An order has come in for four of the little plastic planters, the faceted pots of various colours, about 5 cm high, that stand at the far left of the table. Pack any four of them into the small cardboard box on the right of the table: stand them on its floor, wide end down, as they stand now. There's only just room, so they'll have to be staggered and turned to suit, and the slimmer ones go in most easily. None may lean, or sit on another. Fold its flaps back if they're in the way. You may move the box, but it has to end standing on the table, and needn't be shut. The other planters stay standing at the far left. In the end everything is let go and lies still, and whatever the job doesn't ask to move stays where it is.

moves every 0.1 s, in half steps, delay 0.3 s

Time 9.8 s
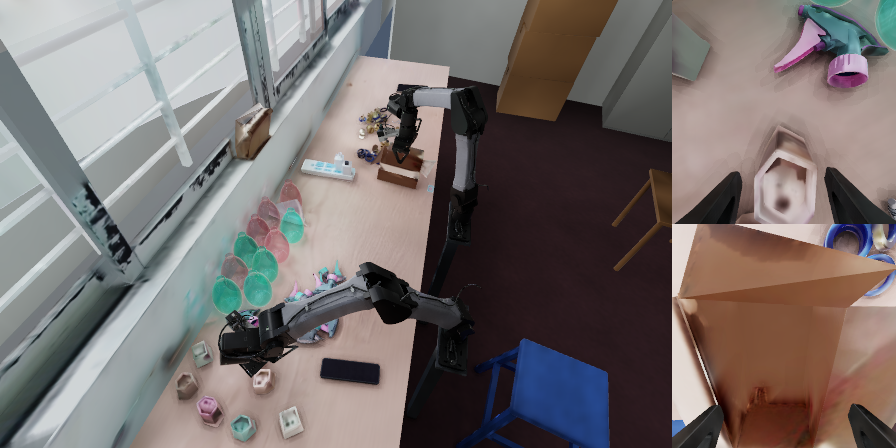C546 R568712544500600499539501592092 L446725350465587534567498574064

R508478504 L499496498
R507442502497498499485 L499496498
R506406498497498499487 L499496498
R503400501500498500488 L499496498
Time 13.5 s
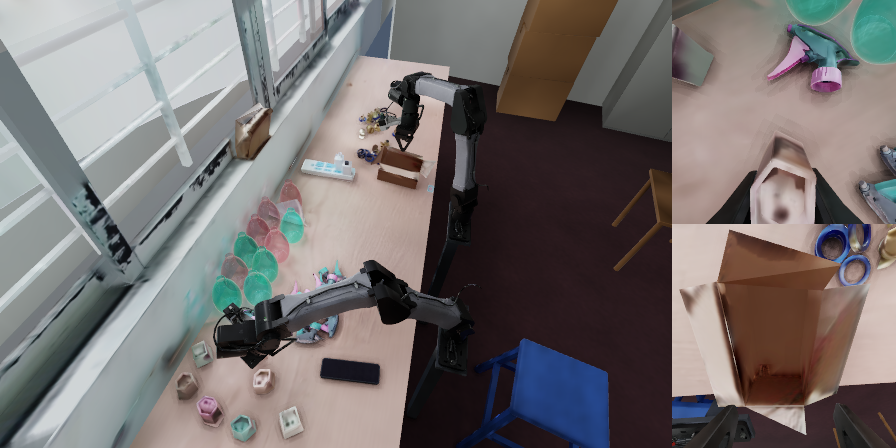C546 R568698545501600499538501593071 L447714351468588535567495574037

L570464549497512511490
L594478571497516511490
L582474581495518518490
L570478581496518520490
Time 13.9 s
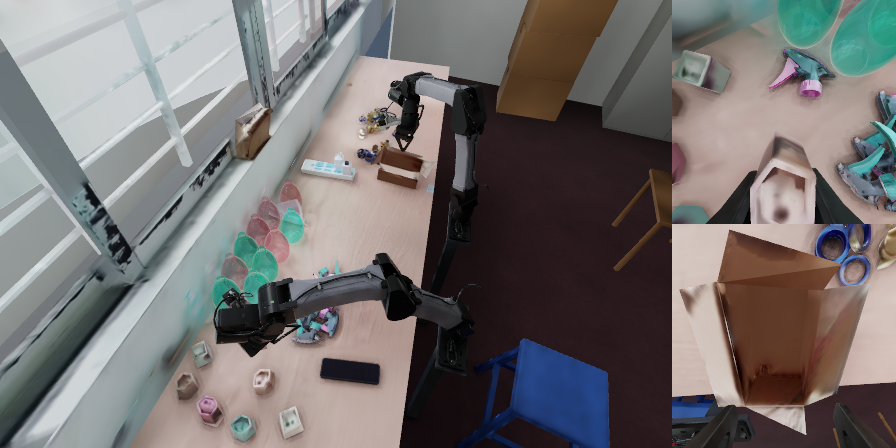C546 R568698545501600499538501593071 L452703352467588535567496574037

L567486571497516518490
L547490550498512513490
L532490534499508511490
L507486517497506511490
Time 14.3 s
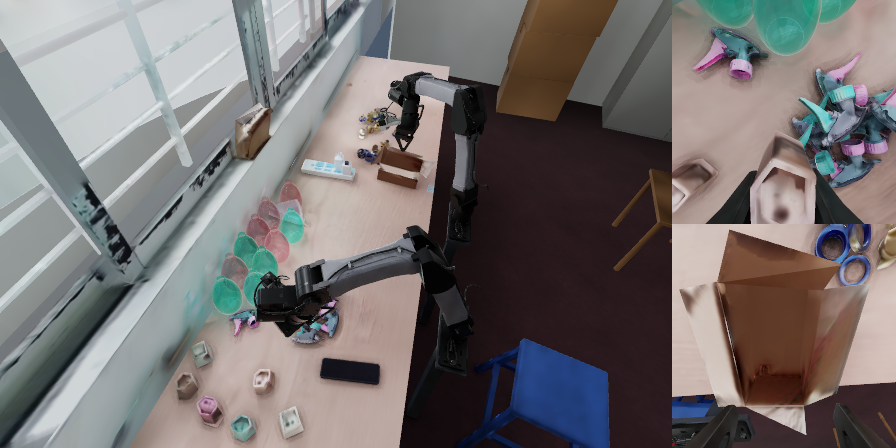C546 R568698545501600499538501593071 L472703365472588538573494568037

L499486509499504511490
L493484504499502511490
L493484504499502511490
L494484506499502511490
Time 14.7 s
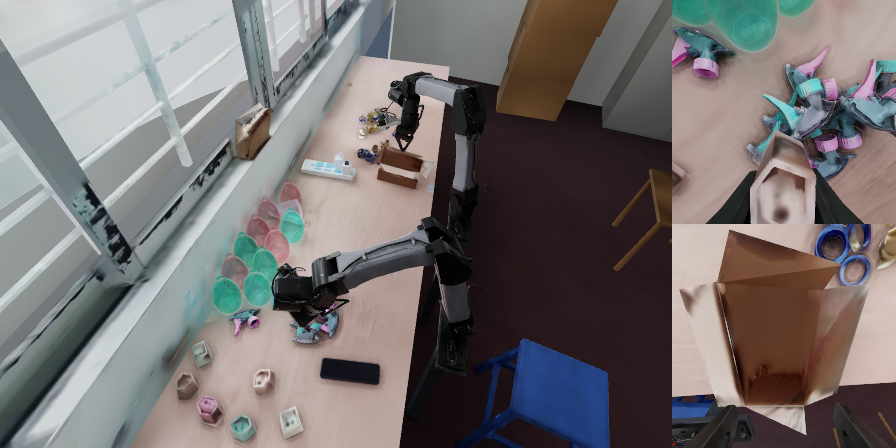C546 R568698545501600499538501593071 L478704370473588539575494566037

L495484506499502509490
L495486506499502509490
L495490504500502506490
L498496501
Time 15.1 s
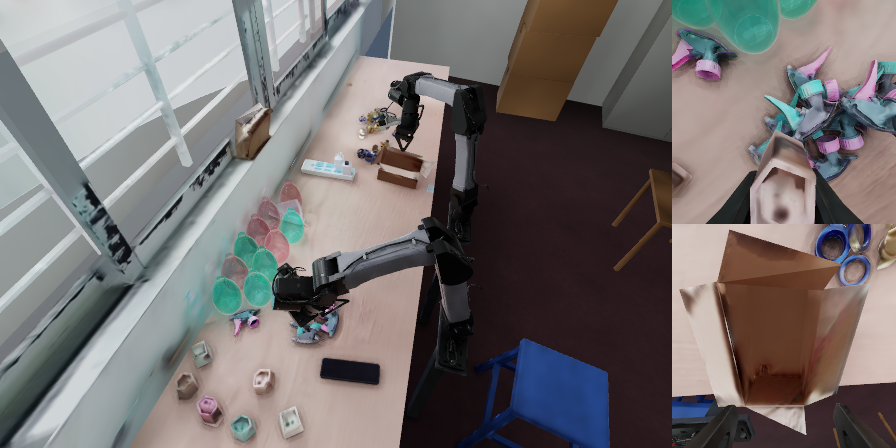C546 R568698545501600499538501593071 L478704370472588539575495566037

hold
hold
hold
L504502511500498500490
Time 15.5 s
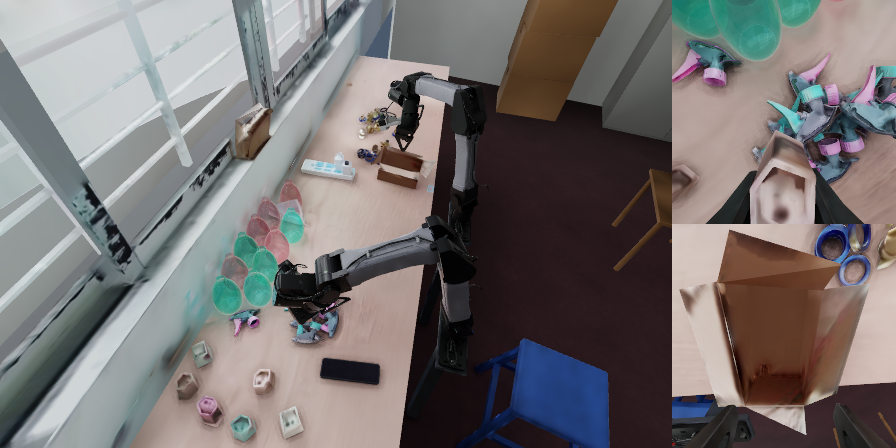C546 R568698545501600499538501593071 L477702370469587539576498565037

L505502522501496502490
L519502553
L529500577499494504490
L546502607499492503490
L553504622497490503490
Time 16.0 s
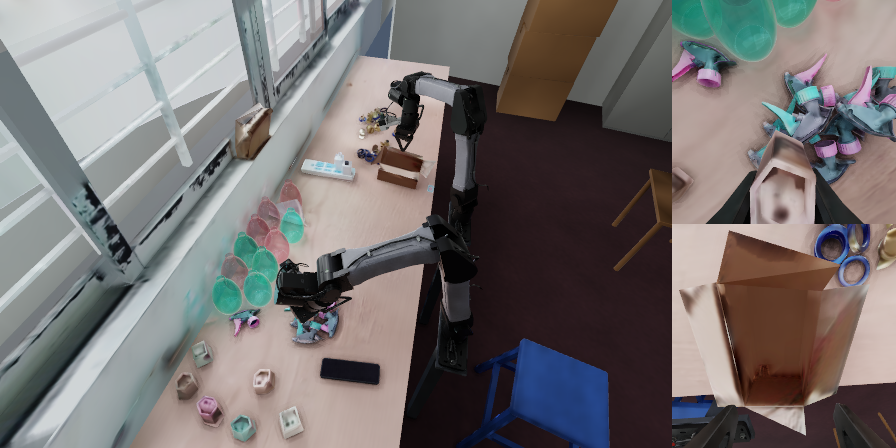C546 R568698545501600499538501593071 L479703373470587539576497565037

L557506627497490503490
L556508625497488503490
L553510622497486503490
L551512622497486503490
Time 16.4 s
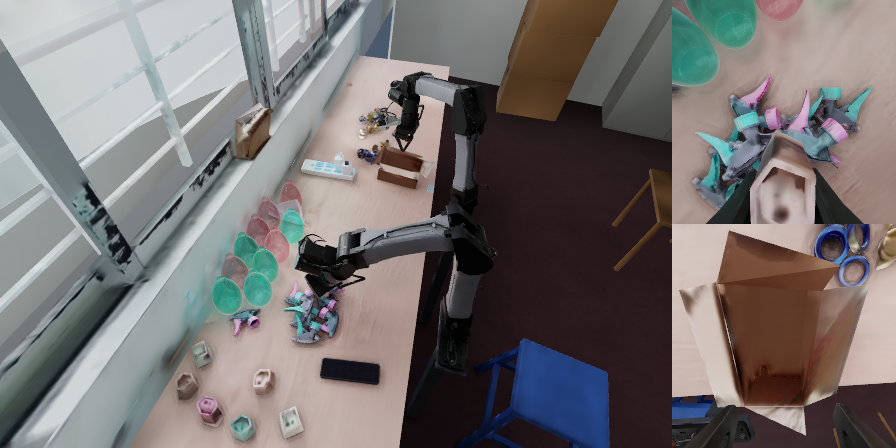C546 R568698545501600499538501593071 L490704394472586542579495561037

L550512625497486505490
L551512627497486505490
L549510629498486507490
L547512630496486508490
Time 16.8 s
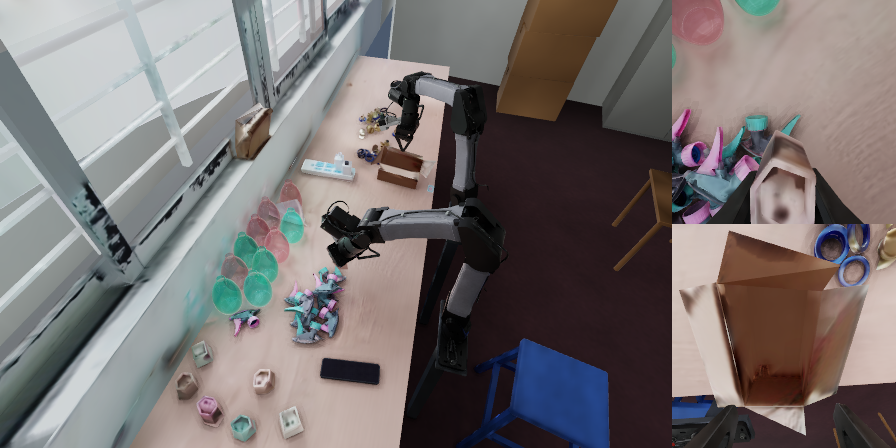C546 R568698545501600499538501593071 L504706418476587544582494557037

L541520630496488508490
L532518633498488507490
L517522625504490511490
L506528618509492514490
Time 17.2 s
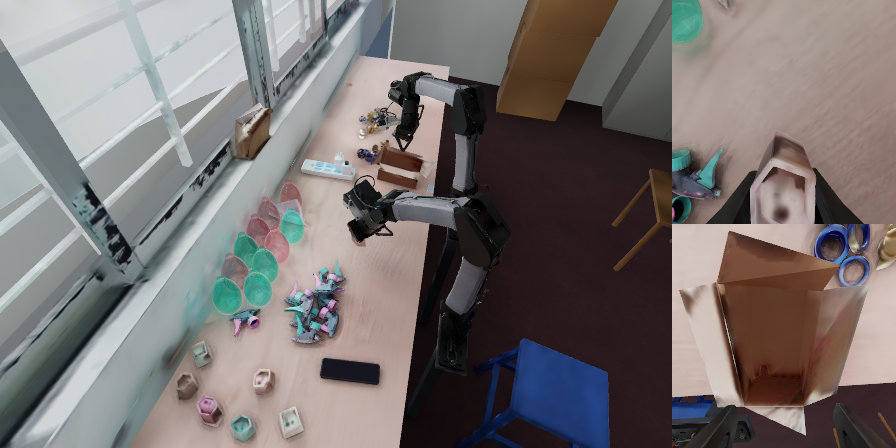C546 R568698545501600499538501593071 L520708442479587545585493553037

L490556581506492513490
L478580551504490511490
L470576524500490513490
L474574504497490509490
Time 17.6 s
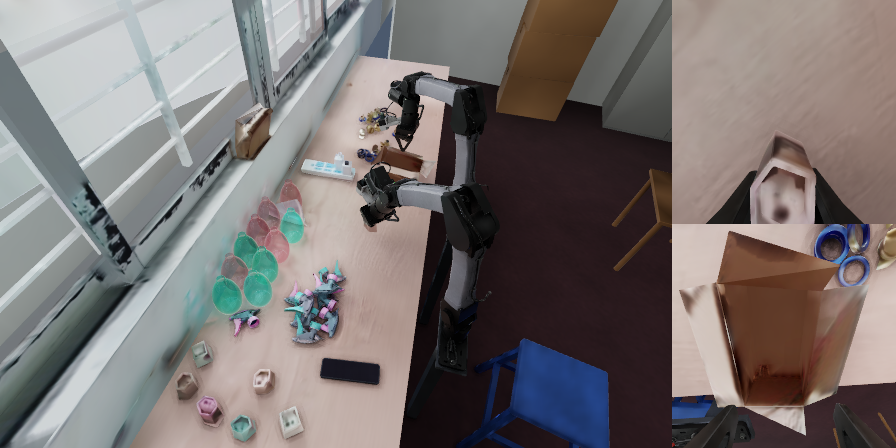C546 R568698545501600499538501593071 L530713460482587546587492549037

L478562497494490508490
L480554496492492507490
L480542496492492507490
L480532496494492508490
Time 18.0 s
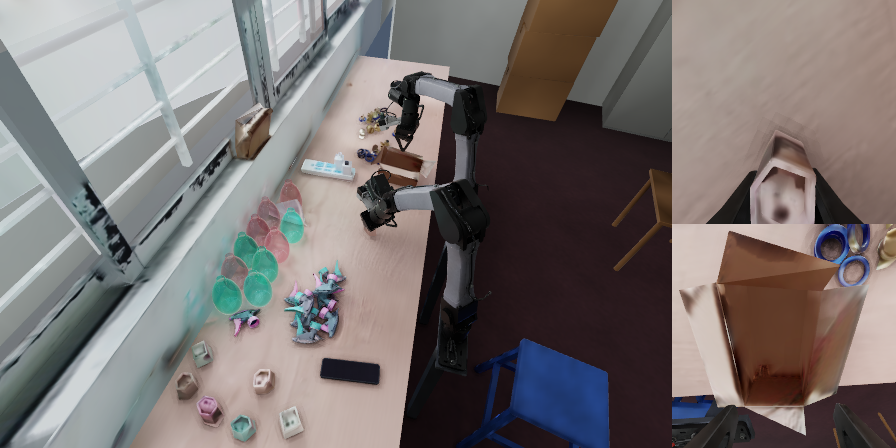C546 R568698545501600499538501593071 L530723464481586547587492549037

L480526496494492508490
L480524496494492508490
L480522496494492508490
L480522496494492508490
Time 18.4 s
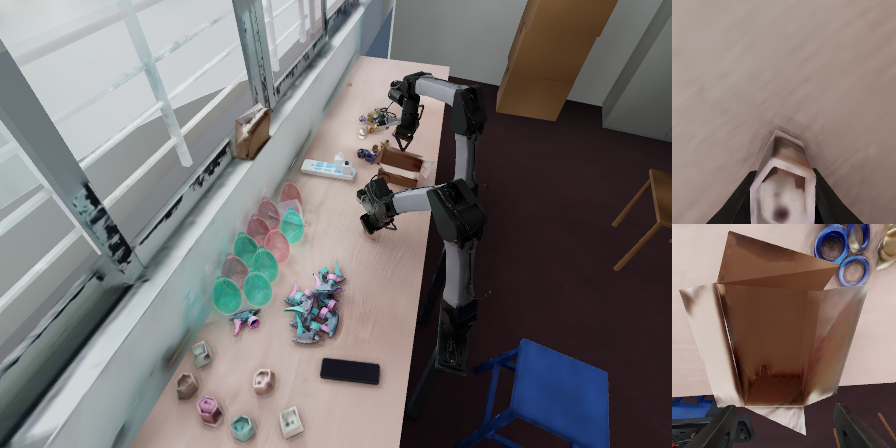C546 R568698545501600499538501593071 L530726463481586547586492550037

L484522495494492506490
L488514495495494504490
L493508498
L497508497
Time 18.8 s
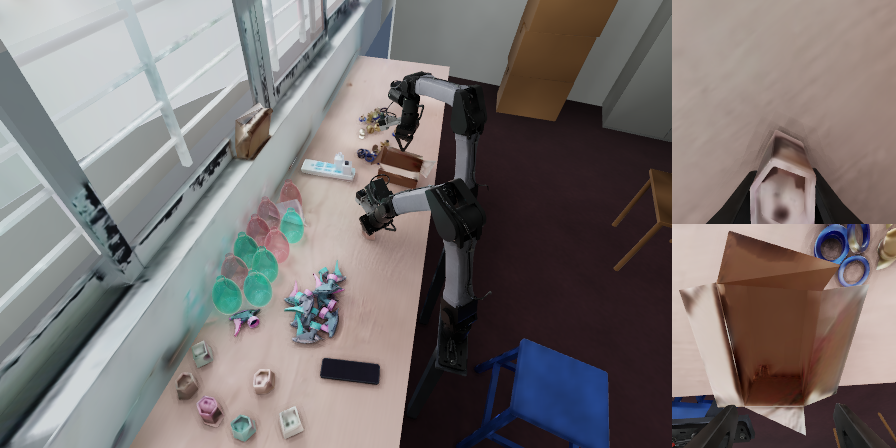C546 R568698545501600499538501593071 L529728463479586545586494551037

L499508496
L501506497
L501506497
L501506497
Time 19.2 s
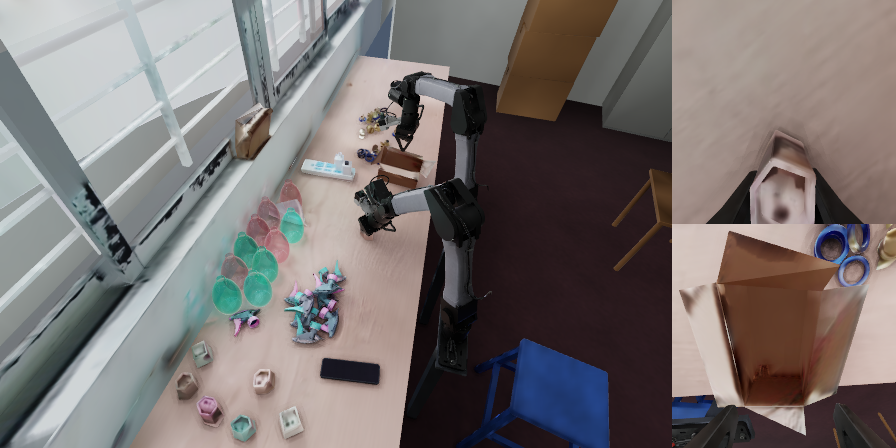C546 R568698545501600499538501593071 L528728463476586545585496553037

R493500490501510502500 L501506497497500499522
R486502481503520503500 L501506497497500499522
R469504447504532505486 L508496485495502497515
R456512413502542506486 L514476479494502495500
R441522374499550504479 L517440467495500497500
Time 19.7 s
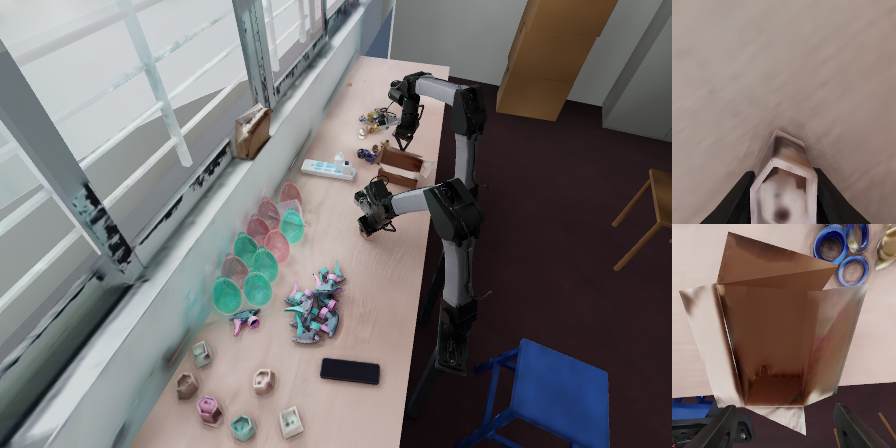C546 R568698545500600500539500592071 L528729463476587544585497553049

R434526359502558506485 L519404460
R431530350502560506483 L493382446509490508500
R432532352502564506490 L468382432514480512500
R433538355504564505490 L440416397513466515500
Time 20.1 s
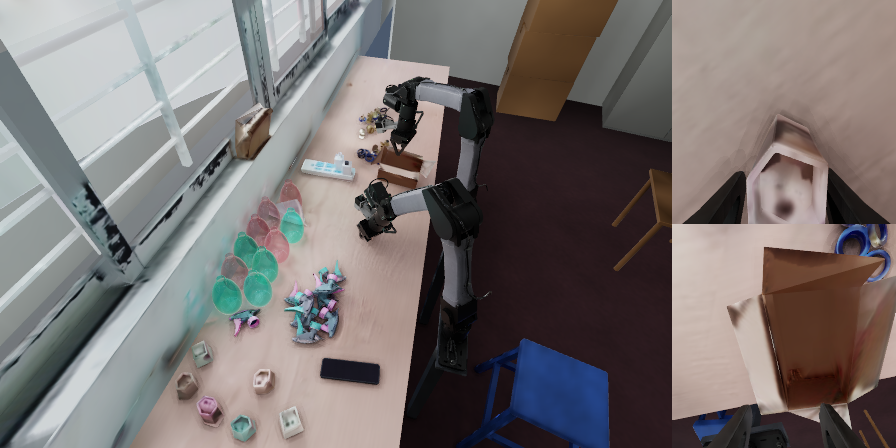C546 R561698531497600503553499585047 L529730460478590538584497554057

R436542359503566503495 L417450365508454512500
R439546360505564503500 L410466348506448511500
R441548361506564500500 L408460355511450513500
R442556363506558498500 L408452361514452517500
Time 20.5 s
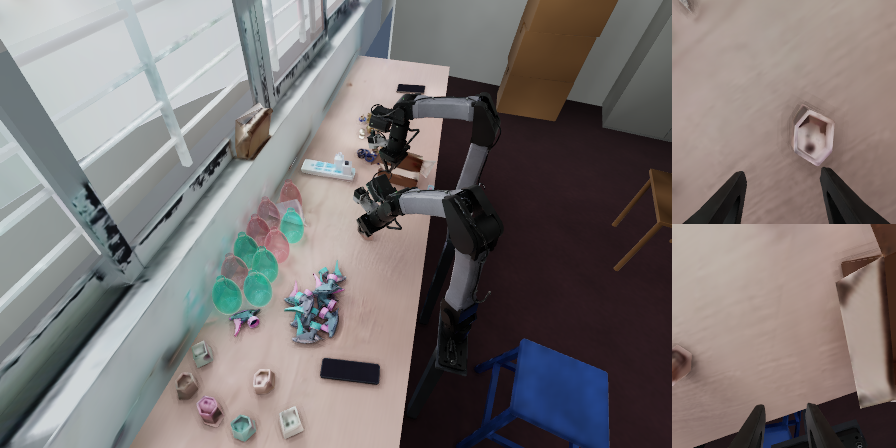C546 R548700504494600504569501572030 L524716450469586541579499562057

R441564366507554496500 L405448366515452520500
R442568388508542498500 L400448370515452522505
R444564409507532502500 L398448371514452525505
R469562455508520498500 L394448372512452525500
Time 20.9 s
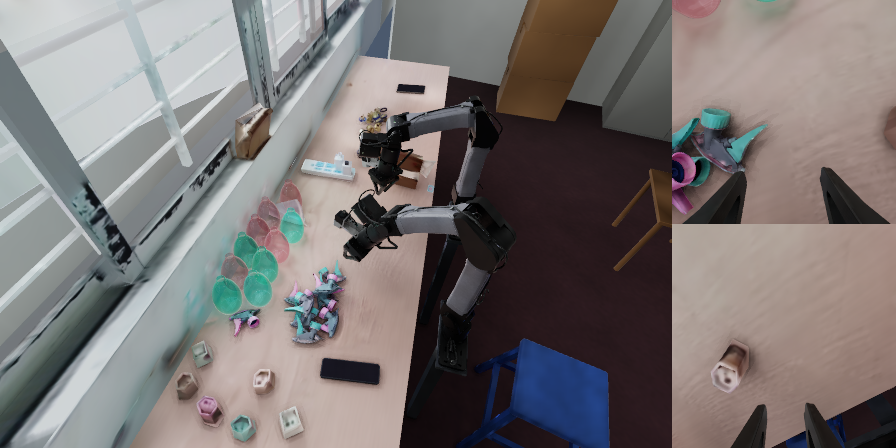C546 R538705479493600507582502557029 L510715425456585530558501582057

R491560484506510494500 L391446373512452525500
R501546502508506493500 L384448377510452526500
R508538506508502493500 L370448382508450527500
R514538506507502489500 L358450390507450527500
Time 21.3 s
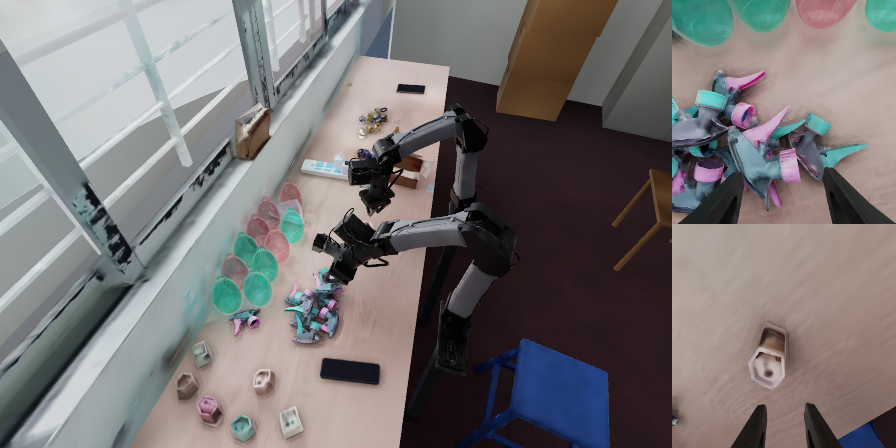C546 R531712464494599508587502548029 L495712402444581517532501595061

R517538507507502487500 L354450395505450528500
R517536507507502487500 L349454401502452527500
R519536507507502487500 L348458404501452523500
R516532505507502489500 L346462410498454521500
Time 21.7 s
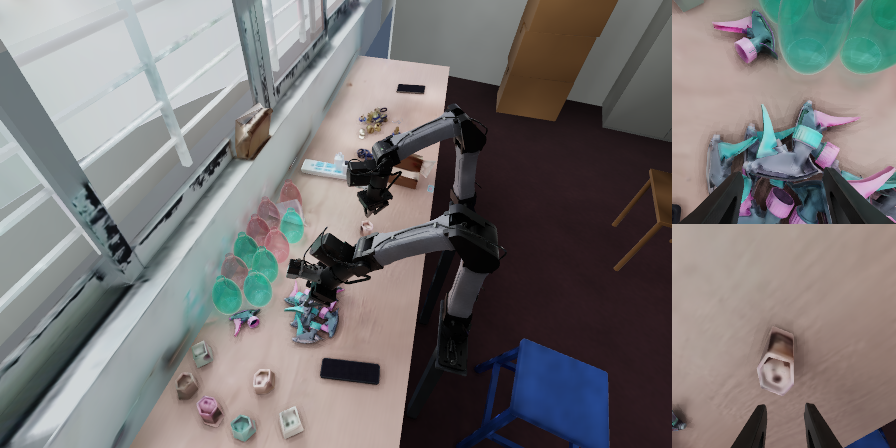C546 R529713464491599508588504547029 L477711382438578502505502600061

R509522503506500492500 L349466414497454518500
R504508501 L359472419496456514500
L368478420497458511500
L387488429497466509500
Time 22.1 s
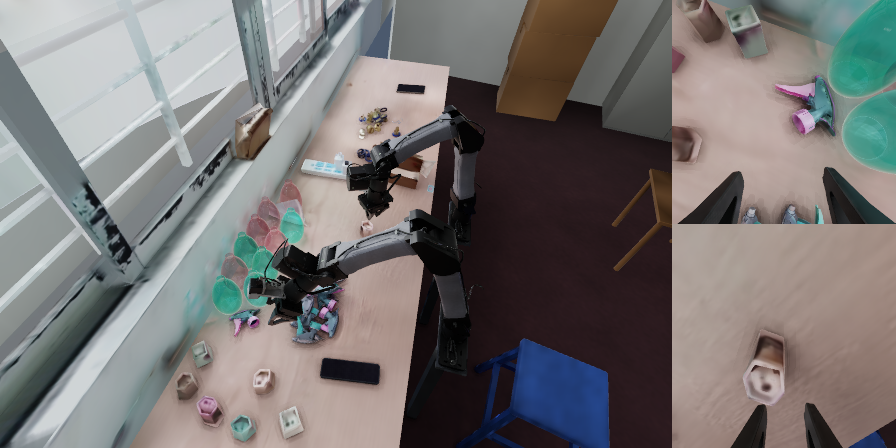C546 R531717465496599510588499547029 L452710369433573485481502598061

L402494435498474507500
L436502449499484504500
L458504461499490504500
L485498471
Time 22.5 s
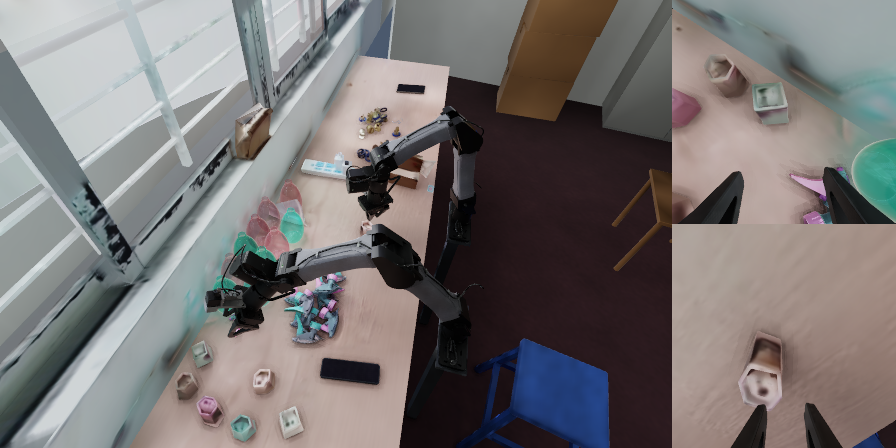C546 R531718465497599512588497547029 L427709360431567472463501593061

L491488480
L495478483
L496476482
L496476482
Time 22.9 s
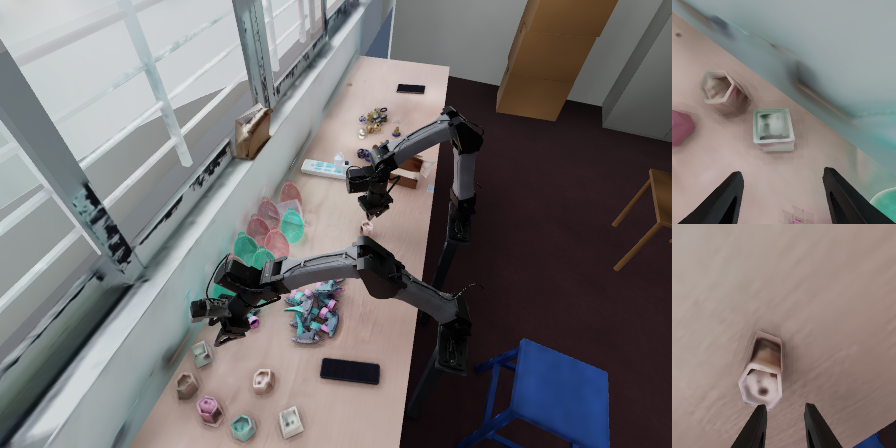C546 R531718465497599512588497547029 L420713356432567469459501591061

L496478482
L497478484
L496482489
L498488494
L500492500
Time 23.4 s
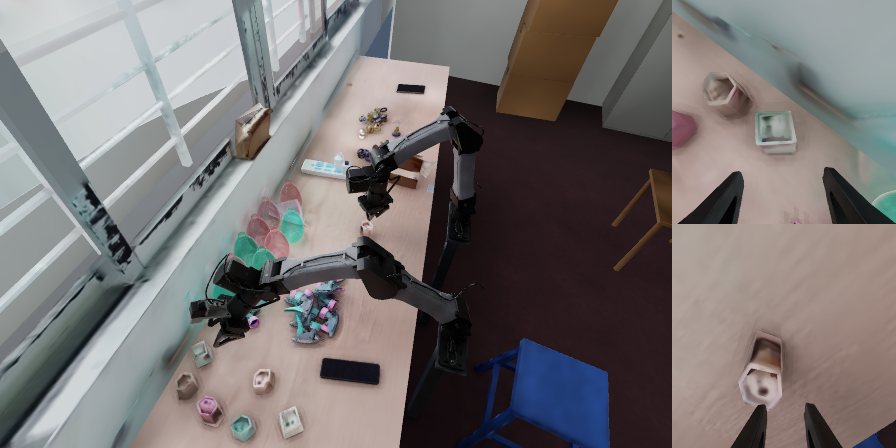C546 R531718465497599512588497547029 L420712355432566469459501591061

L501494502
L501496502
L501496502
L501494502
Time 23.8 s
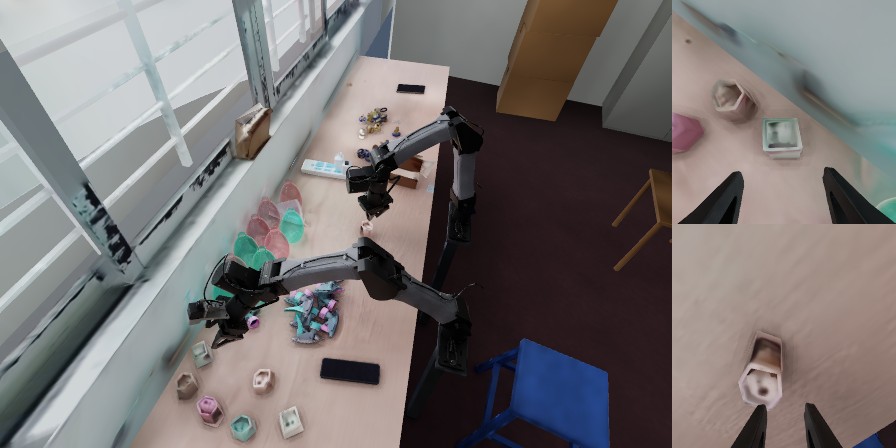C546 R531718465497599512588497547029 L420711354432566468458501591061

L501494502
L501496502
L501496502
L501496502
L501496502
L501496502
L501496502
L501496502
L501496502
L501496502
L501496502
R495508497499498503500 L489504497499502504500
R491516497499496504500 L477512495498502507500
R491526497499494504500 L465534488497502509500
R492534496499496504500 L452556482497502509500
R489538497499496504500 L448578476497502505500
R485538499499496504500 L454594473497500499500
R484536501 L461584475
R484538503498496501500 L464566480
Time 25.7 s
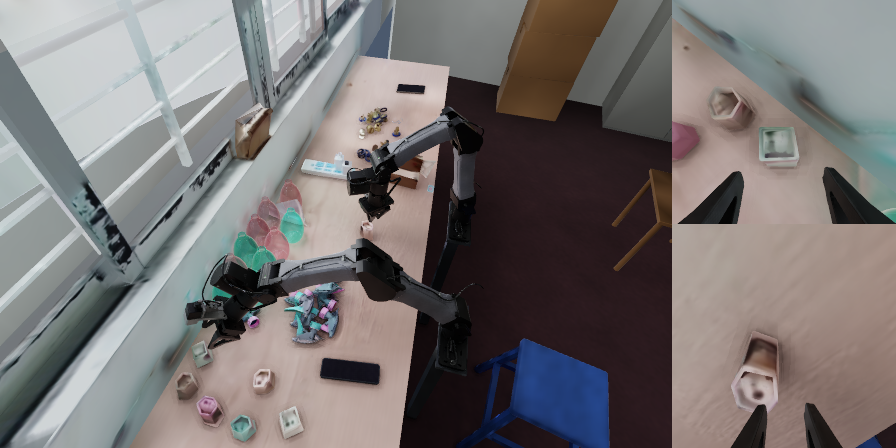C546 R532720465498599512588497547029 L416712353429563468458499591061

R486534502 L475546487
R488528502 L485540492
R488522502 L492540496
R490518501 L492540496
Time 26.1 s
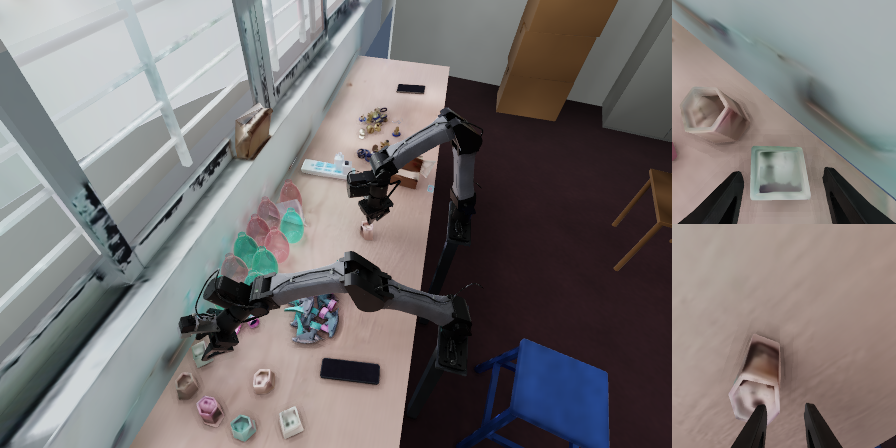C546 R532722465497599512588497548029 L411720350430563466456499590061

R490518501 L494542495
R490518501 L494542495499504496500
R492518501 L497540497
R496514501 L495526497
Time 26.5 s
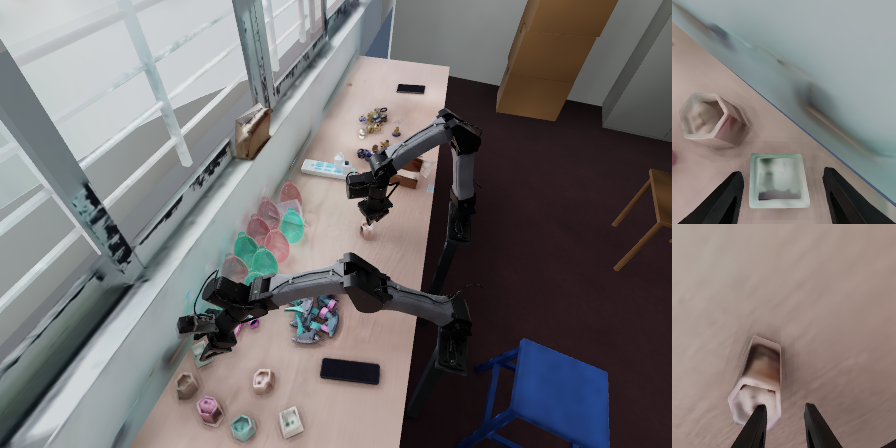C546 R531723465497599512587497549029 L410720350429562466456499590061

R496506501 L494508500
L493492504
L491486505502502506500
L495488504
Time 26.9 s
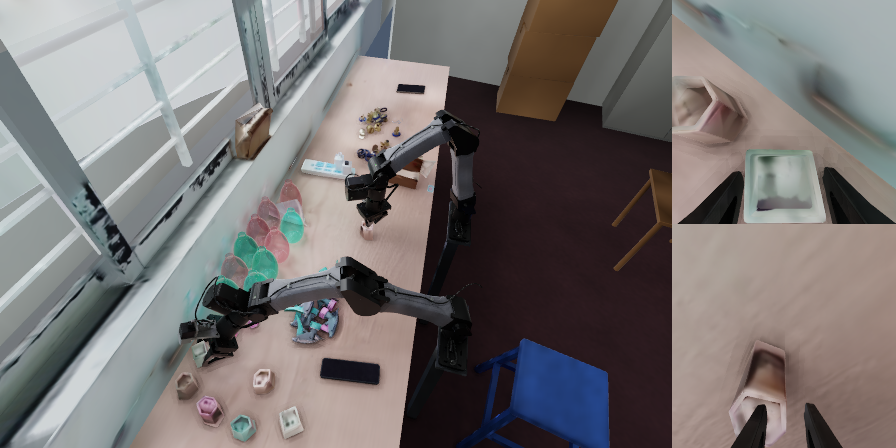C546 R530725465497599512587497550029 L411726348432565466457502590061

L497490503
L498492501
L500492500
L500492500
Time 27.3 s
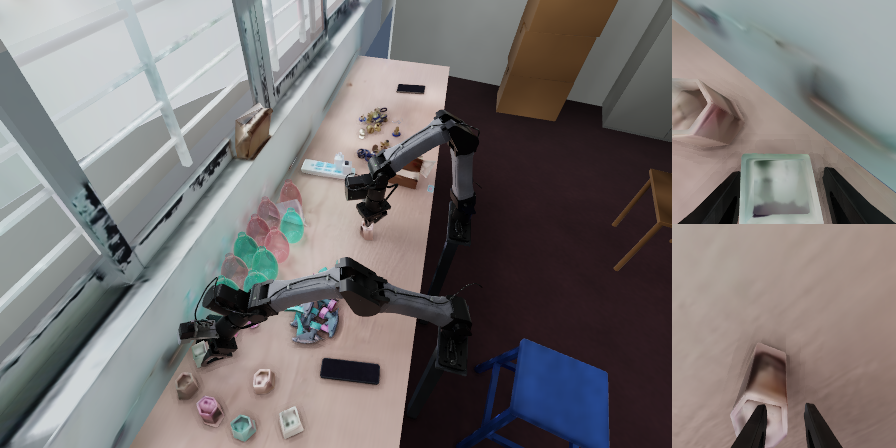C546 R530725465496599511587498550029 L410726349430564467458500591061

L500492500
L500494500
L500494500
L500492500
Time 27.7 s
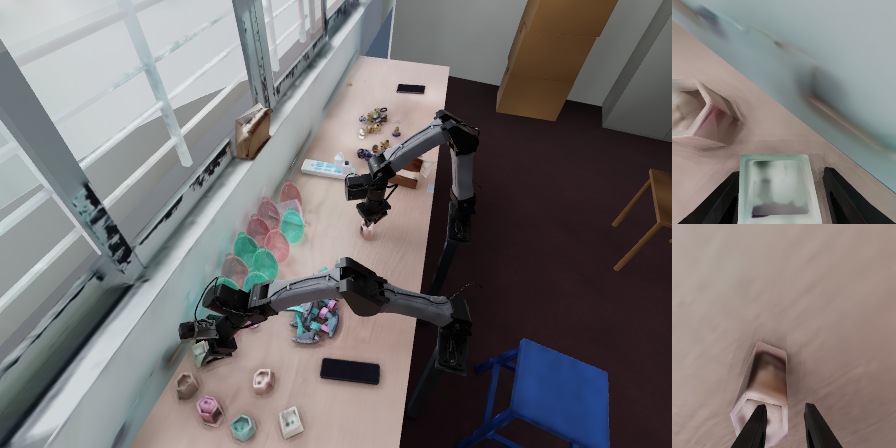C546 R530726465496599511587498550029 L410726349430564467458500591061

L500494500
L500494500
L500494500
L500494500
L500494500
R502500499502502499471 L500494500500500500462
R502498499502502499471 L500494500500500500462
R500498500502502499490 L500494500500500500479
R500498500 L500494500500500500484
L500494500500500500484
L500496500500500500484
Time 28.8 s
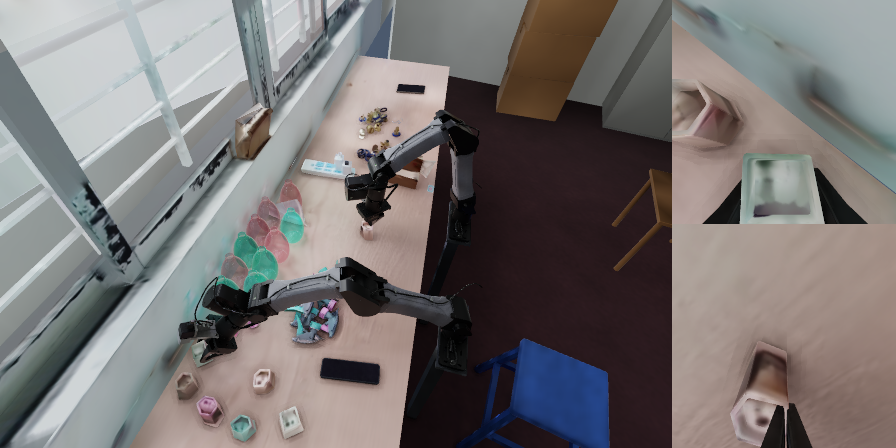C546 R530726465496599511587498550003 L410726349430564467458500591040

hold
hold
R503484503502500499498 L509492501499500496490
R506470505501498497498 L517484501499500492490
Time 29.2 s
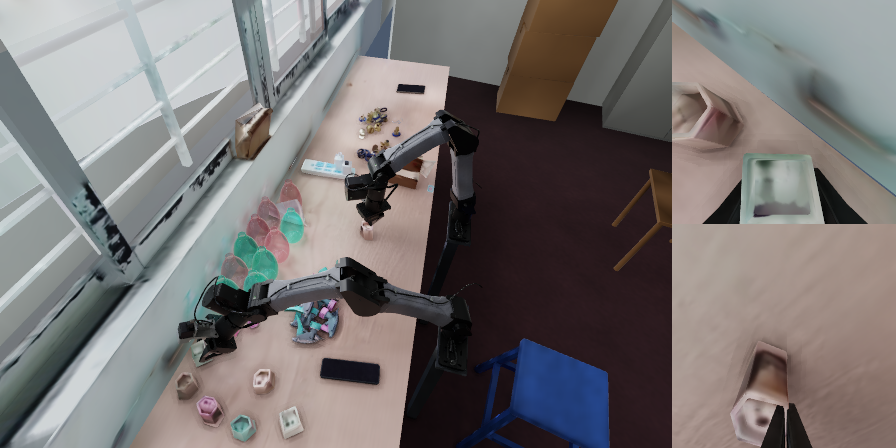C546 R530726465496599511587498549003 L410726349430563467458500591040

R515444529501490497498 L522450503499500490490
R525420553500484500498 L525412505499500490490
R542400592500472500498 L515366508499500503490
R550378618499464504498 L509340510499500511490
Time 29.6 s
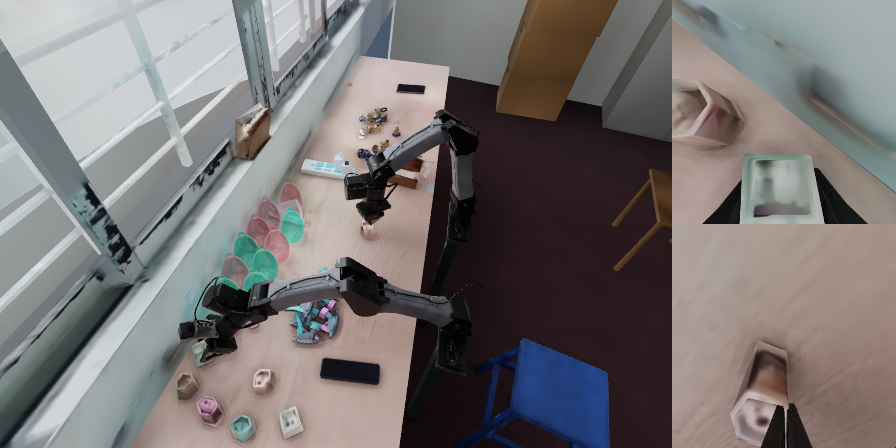C546 R530724465498599511587496549003 L411726349431565467458501591040

R554376632499456504498 L531356505500500513490
R559386632499450503498 L552382500499500511490
R563410633498434501498 L589438495
R565430633496422499498 L598470490500502506490
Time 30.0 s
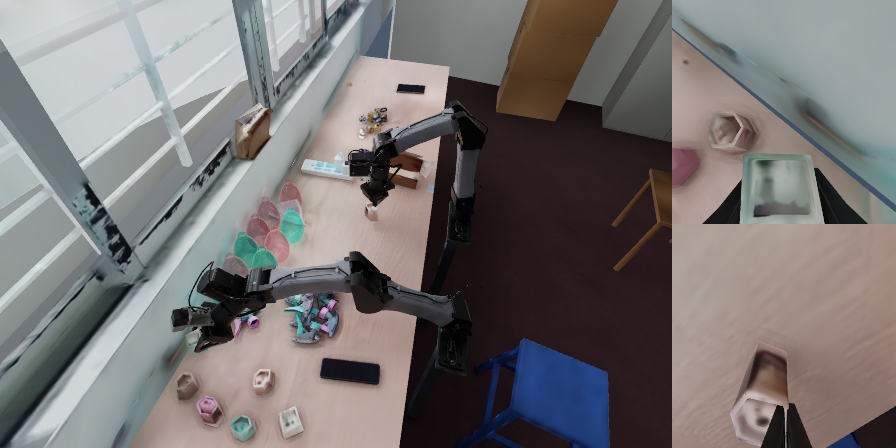C546 R535712480498599511584496554003 L411707349429562467458499591040

R564450635496418501498 L603496488500506506490
R556464637498418507498 L603500486500510506490
R552474639499426509498 L599496507499524509490
R549480642499432509498 L599490527497536511490
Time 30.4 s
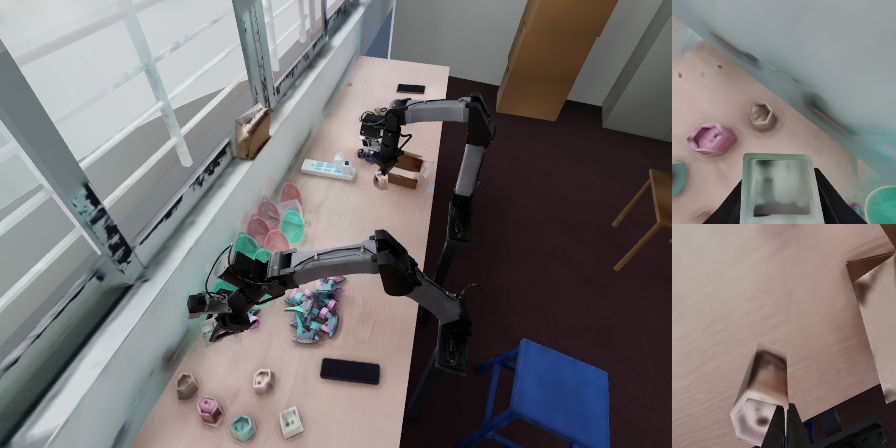C546 R545700507498599511573495568003 L427696348429563467458500591040

R538488633501444508498 L611496566497558511490
R530496621501454508498 L622506594499576511490
R516502577499468509498 L617516597500576506490
R503506543499480509498 L604520591500570506490
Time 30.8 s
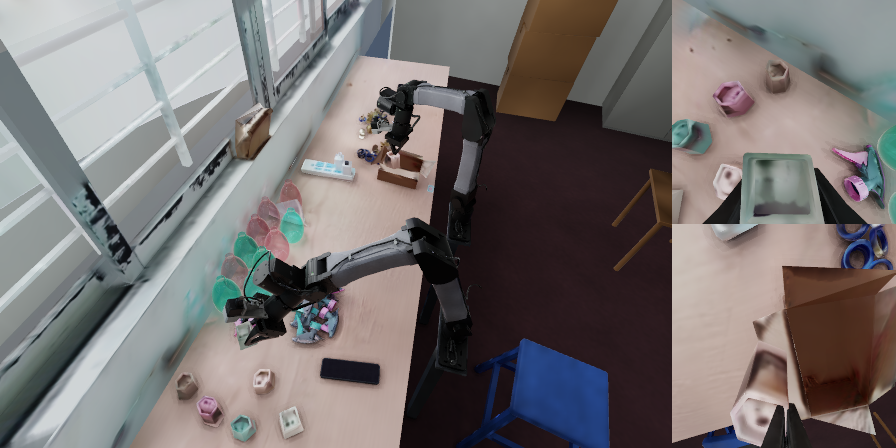C546 R557696533495599509555495583003 L448697349427564475467500595040

R492504513499486509498 L571520566499550504490
R484498503501488510498 L554524544501532502490
R482494502501490510498 L526516528501518502490
R482494502501492510498 L514514517501512502490
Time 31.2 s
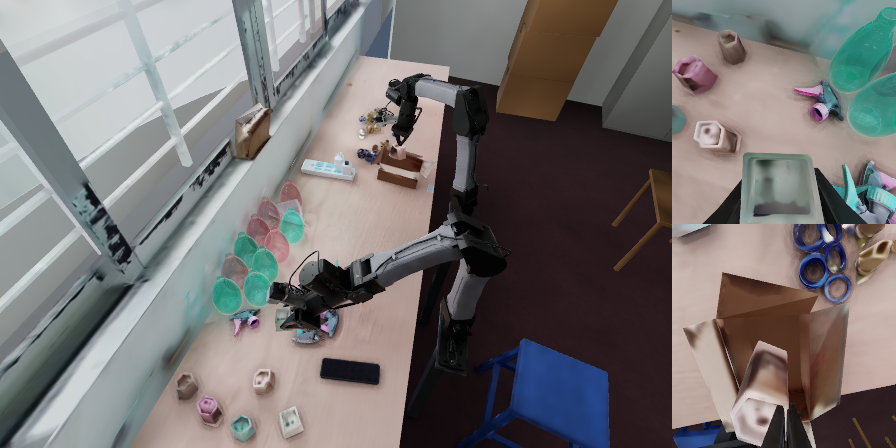C546 R563699547495600507548496588003 L468699360423564499499500600040

R482494502501492510498 L506510513501508502490
R484494501501492510498 L506512511501506502490
R484494503503494510498 L506512511
R487494504504496507498 L506512511
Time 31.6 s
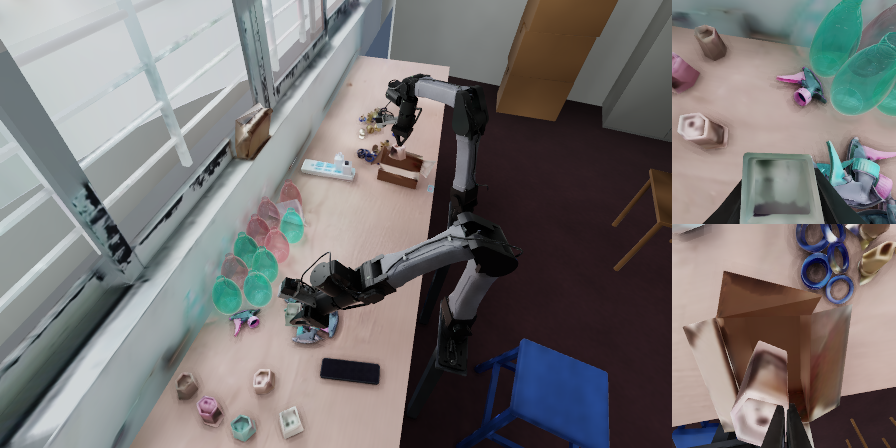C546 R563699546495600507546496589003 L472700363423564506507500600040

R491494505504498505498 L505510509
R495494506 L502504506
R497494505
R497496505
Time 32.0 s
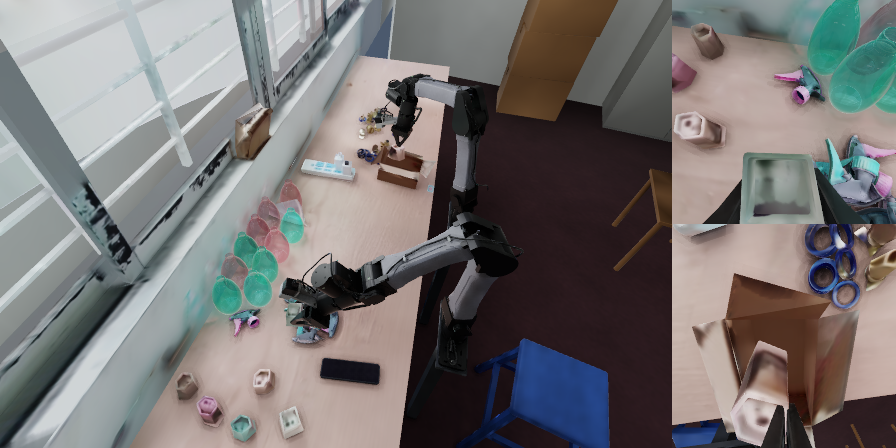C546 R562699546493600505544499590003 L473701363423564507508499600040

R499496503
R501496502
R501496502
hold
